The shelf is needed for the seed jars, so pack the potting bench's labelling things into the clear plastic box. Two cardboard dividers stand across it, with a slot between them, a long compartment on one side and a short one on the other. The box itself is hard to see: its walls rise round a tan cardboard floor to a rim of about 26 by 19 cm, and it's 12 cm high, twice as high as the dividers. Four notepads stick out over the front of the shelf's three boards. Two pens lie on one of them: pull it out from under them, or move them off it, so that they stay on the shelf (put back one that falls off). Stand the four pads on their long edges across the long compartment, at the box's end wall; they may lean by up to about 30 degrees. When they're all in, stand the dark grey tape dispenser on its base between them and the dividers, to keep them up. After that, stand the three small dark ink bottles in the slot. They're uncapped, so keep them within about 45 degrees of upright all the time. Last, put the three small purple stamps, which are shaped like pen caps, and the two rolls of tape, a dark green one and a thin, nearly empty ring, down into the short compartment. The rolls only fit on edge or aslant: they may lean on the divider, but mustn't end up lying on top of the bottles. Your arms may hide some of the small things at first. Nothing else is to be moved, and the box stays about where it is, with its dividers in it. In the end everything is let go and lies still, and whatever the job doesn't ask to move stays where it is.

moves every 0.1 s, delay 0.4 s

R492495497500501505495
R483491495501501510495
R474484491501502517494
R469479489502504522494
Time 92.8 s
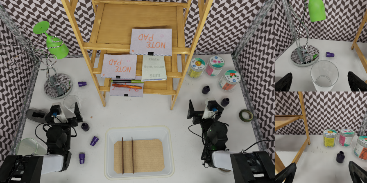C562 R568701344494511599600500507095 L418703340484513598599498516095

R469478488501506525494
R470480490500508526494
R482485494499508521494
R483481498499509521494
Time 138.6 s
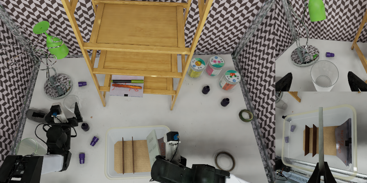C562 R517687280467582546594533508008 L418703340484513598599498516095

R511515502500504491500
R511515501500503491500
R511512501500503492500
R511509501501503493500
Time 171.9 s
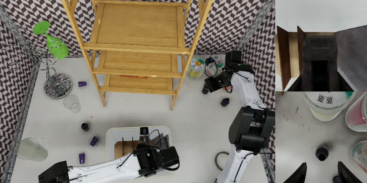C562 R586716372485594532591500543057 L505711287497594534600501506052

L500497500
hold
hold
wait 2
R499511500 L498507500500501500500
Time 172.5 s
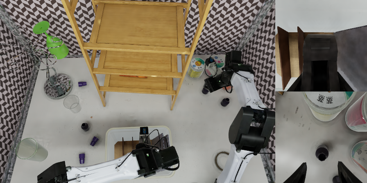C562 R586716372485594532591500542057 L505710287498594535600500506052

R498521501 L496513501
R497530502 L496519501
R498533504 L496521501
R499525506 L499516500
R499519506 L500517501
R499514507 L499520501
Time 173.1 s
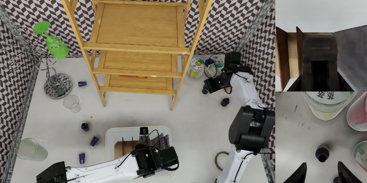C562 R586720371485594531591501542057 L505712287499594535600499505052

R499510506 L498524500
R499509504 L497525500
R498506502 L498523500
R498505500 L498520501
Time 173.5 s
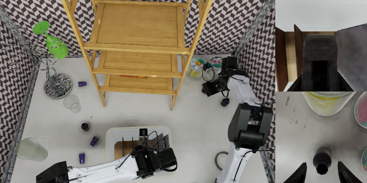C562 R586727372485594531591501542057 L505715287501594535600498504052

R498505500 L498520501500500503500
R498505500 L497522500499500504500
R498503500 L496525500499500505500
R498502500 L496526500499500505500
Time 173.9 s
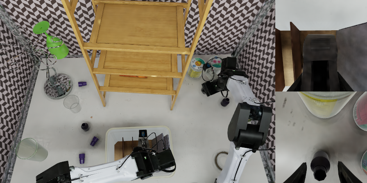C562 R587728373485594532591500542057 L505718287501594535600497504052

R498502500499499500495 L495523500499500505500
R498501500500499500495 L495519500499500504500
R498500500500499500494 L495516500499500504500
R499498501500500500494 L495516500499500504500
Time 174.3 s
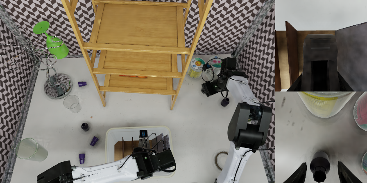C562 R587729373486594532591500541057 L506720287502593536600496504052

R500498501500500500494 L494516500499500505500
R500498500500500500494 L494516500499500505500
R500498501500500500494 L494514500499500504500
R500498501500500500494 L495509500
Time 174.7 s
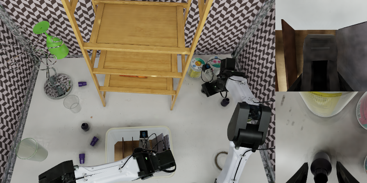C562 R586729372485594531591500542049 L506721287502593536600496504052

R500498501500500500494 L498503501
R500498501500500500494
R500498501500500500494
R500499501501500500494
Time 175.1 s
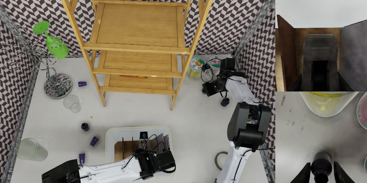C562 R586729372485594531591500542041 L504725286498594534600500504052

R500500501500500500494
R500500500500500500495
R500500500500500500495
R500500500500500500507
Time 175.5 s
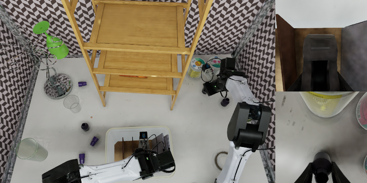C562 R586729372485594531591500542034 L505725287499594535600499504052

hold
hold
hold
R501489499 L500499500500500500514
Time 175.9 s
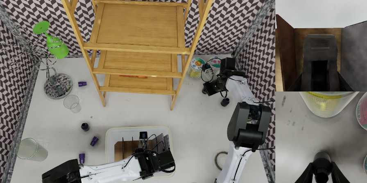C562 R586729372485594531591500542033 L505725287499594535600499504052

R501478498 L500499500500500500509
R495470488502497500500 L500495500
R490465477503494500500 L501491499
R489468476503494500500 L501491499
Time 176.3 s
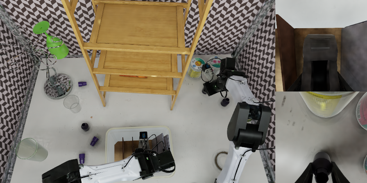C562 R586729372485594531591500542033 L505725287499594535600499504056

R484465473505491500500 L501483499
R481467472506489501500 L500478498
R479472466505488501500 L500473498
R477471467507487502500 L492472501499502502500
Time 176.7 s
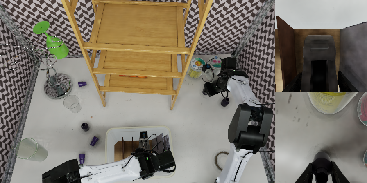C562 R585724367485595529590501544033 L506724287500593535600499504061

R475470466508487502500 L484472504498504502500
R474471465508486502500 L478471507498506502500
R480476477507489502500 L482476505498505501500
R479477477507489502500 L479479504496507501500
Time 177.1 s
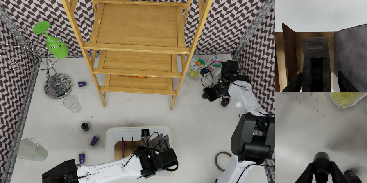C562 R580718358483594529586500552033 L507719288499594535600499504061

R477479472506488502500 L476481505495508502500
R473479463506487502500 L470479508494510502500
R477478472506489503500 L475484504494509502500
R477478472506489503500 L472487502494510502500
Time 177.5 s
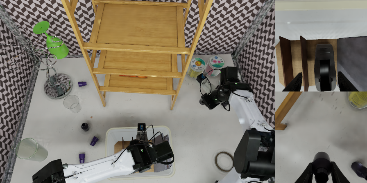C562 R574712349480593532580497560034 L502711292500593536600500501061

R475481470504488502500 L470489502493512503500
R470483462503486502500 L464488505492513503500
R475484469503489502500 L472489502493511502500
R474484471503489502500 L472491501493512502500
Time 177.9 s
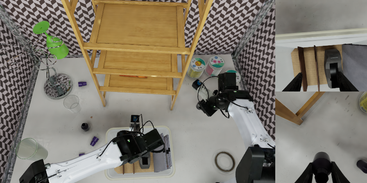C562 R568706341477591533574494567034 L494705297501594535600500495061

R472485471502489502500 L470493501493513502500
R466485466502487502500 L464492505492514502500
R474487472501490502500 L472493502494512501500
R474487474501491501500 L474495501494513500500
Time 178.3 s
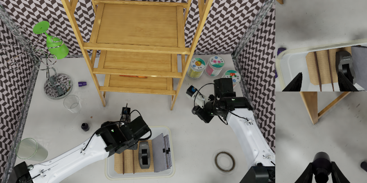C562 R561702332473591533566492575034 L484700302502595532599502488061

R471488476501491501500 L474499501493515500500
R465486473501489500500 L468499505492515500500
R474486478501493500500 L474499502494513500500
R476486481501494500500 L477502501494514499500
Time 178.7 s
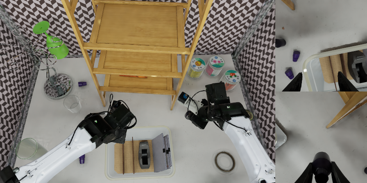C562 R552698325470590531557491582034 L474697306501596529598504482061

R473486483502494499500 L476505502494515499500
R465483482503491499500 L470508506493515499500
R475484487503494500500 L479506502495513499500
R476488489503495500500 L483510502495514498500
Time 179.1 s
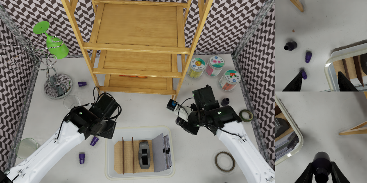C562 R541696317467591525546492589034 L463697311501597524596506472061

R474492488502494499500 L483516503494515498500
R465494485502492499500 L476521507494515498500
R460498486502491499500 L476526511495514498500
R461503489502492499500 L480530511495515498500
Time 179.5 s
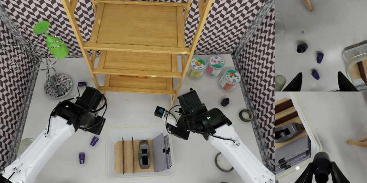C562 R530694312465591522536491593034 L453698315501598520593506464061

R461504492502492499500 L483531511496516497500
R460506495503492500500 L487531511497514497500
R459507497504492501500 L490530511498513496500
R459508498504492502500 L492530510498512496500
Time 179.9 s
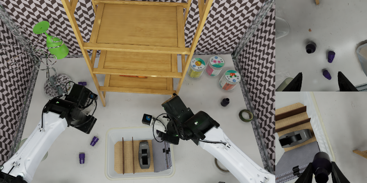C562 R518695305466592517523491597034 L441704318500599514589506456061

R459511499504492502500 L499522507499509495500
R461511501504492502500 L504513504500507495500
R465510501504493502500 L510506501500505495500
R473505503504495503500 L510504499500503495500
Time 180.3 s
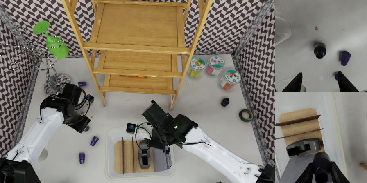C562 R505700301467594512511491599034 L434713321500599510585506447061

R478504504504496503500 L509504498499502495500
R482503504503497504500 L509504497498502495500
R483503504503497503500 L508504497498501495500
R485503503503497503500 L506503497499501497500
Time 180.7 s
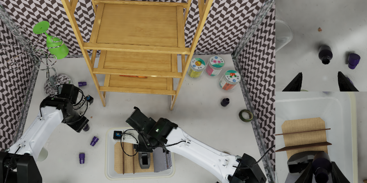C562 R495706299468594509502491600034 L432716322500599511582506443061

R487501503503497503500 L504503498
R488500503503497503500 L502501499
R489500504503498503500
R489501503503497503500
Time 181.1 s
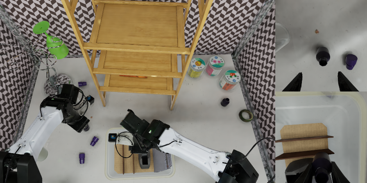C562 R491710298468594509499490600034 L434716322504599510582502442061

R489500503503497503500
R491498503503498503500
R493497503502499503500
R495495504502499503500
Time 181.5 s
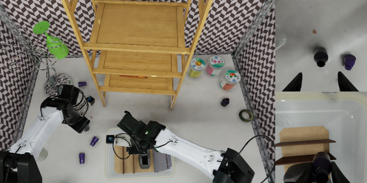C562 R489712298468594508497490599034 L435717322505599510582502442061

R496495504502499502500
R496495504502499502500
R496495504502499502500
R497496503
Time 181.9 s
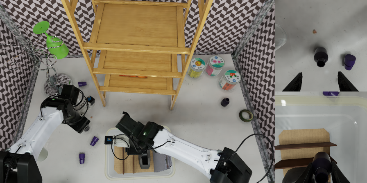C562 R488712298467594509496490599034 L435717322505599510582502442061

R498497502
R498497502
R499498501
R500498501
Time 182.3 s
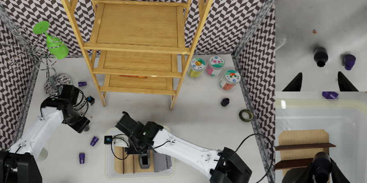C562 R487712298466594509496489599034 L435717322505599510582502442061

hold
hold
R501503500
R501506500499500499500
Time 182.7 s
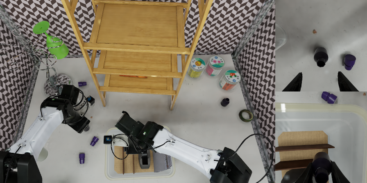C562 R487712299465593510496488599034 L435717322505599510582502442061

R501509499498500498500
R502513499498500497500
R503514499498500496500
R503514498497500496500
R503513498497500497500
R503512498498500497500
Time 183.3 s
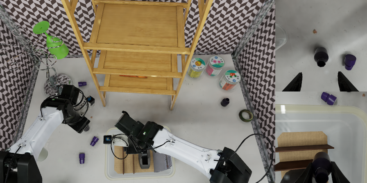C562 R487712299466593509495488599034 L434717322505599510582502442061

R503510498498500497500
R502508499
R502507499
R502506499
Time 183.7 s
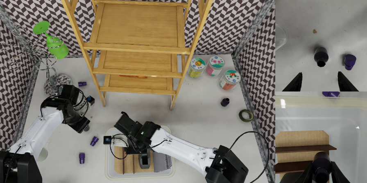C562 R487715299468594508495490599034 L435717322505599510582502442061

R502504499
R502504499
R502503499
R502503499
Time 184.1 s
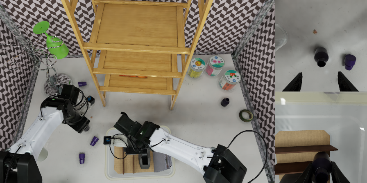C562 R487716299468595508495490599034 L435717322505599510582502442061

R502502499
R502501499
hold
R501505499501500503500 L502510501
R501509500503500505500 L504518502
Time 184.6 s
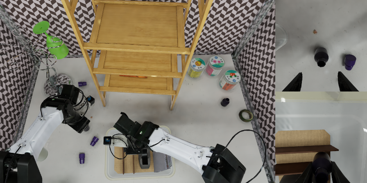C562 R487717299469595507495491599034 L435717322505599510582502442061

R501510499503500506500 L505520501
R500506500503500505500 L503523498
R497500502503500505500 L500522498
R497498502502500505500 L499520498
R498499501502500504500 L499519498
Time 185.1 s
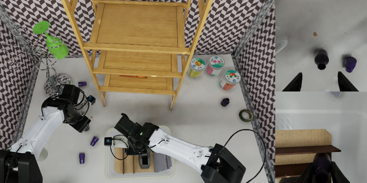C562 R488721298469595507495491599034 L436719323505599511581503441061

R499500500501500503500 L499517497
L499516497
L499516496
L499516496
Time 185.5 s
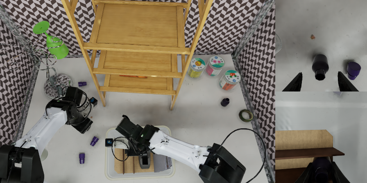C562 R487722299467594508495489599034 L436723323505599511581502441061

R501500498 L499515496
R501499498 L499512495498499500495
R500497499 L498509495498499500495
R500497498 L498508494498499500494
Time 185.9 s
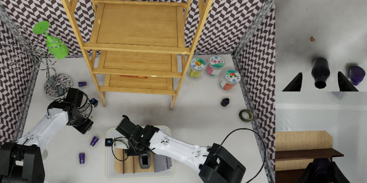C562 R487722299466594509495489599034 L436726324505599512581503441061

R500497498 L498508494497499500494
R500497498 L498508493497499500494
R499498499 L498506494498499500494
L499504495499499500494
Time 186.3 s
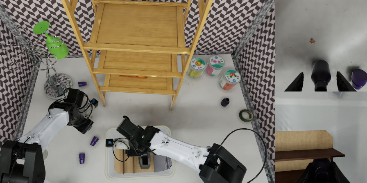C562 R487723299466593509495488599034 L436727324505599512581503441055

L500501499500499500494
L500499501500499499494
L500498502500499500494
L500498501500500500494
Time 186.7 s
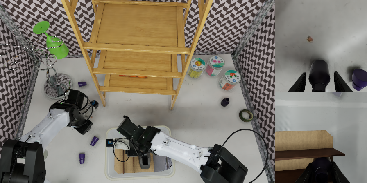C562 R487722298465593509495488599034 L436729322505599509581502441046

L501498501500500500494
L501498502501500500494
L501498502501500500494
L500498502501500500494
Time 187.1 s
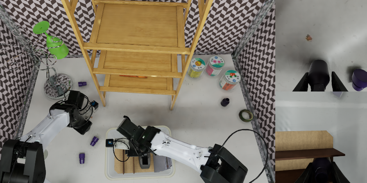C562 R487722298465593509495488599034 L436730322505599509581502442038

L500498502500500500495
L500498501500500500495
L500498502501500500507
hold
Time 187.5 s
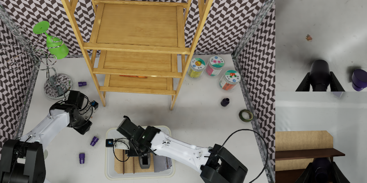C562 R487722298465593509495488599034 L436730322505599509582502442034

hold
hold
R500499501501500500514
R500499501501500500508
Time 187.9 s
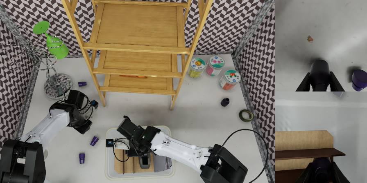C562 R487722298465593509495489599034 L436729323505599510582502442033

hold
hold
hold
hold
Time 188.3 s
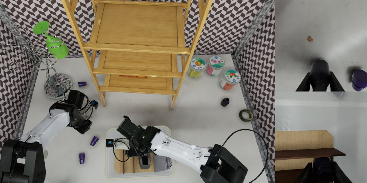C562 R487722298465593509495489599045 L436729323505599510582502442033

hold
R500495500
R500491500
R501479498 L500489499
R501468497 L500478498
R513462497500501500500 L507464492500504499500
R526463497499502499500 L513452486500508499500
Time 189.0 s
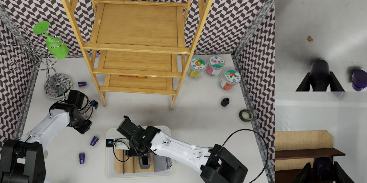C562 R487722298465593509495488599042 L436729323505599510582502442033

R538472498497502497500 L519452479499511499500
R543479501496502496500 L523457473497513499500
R541485501495502496500 L521465470495514499500
R541489501495501496500 L522468469494514499500
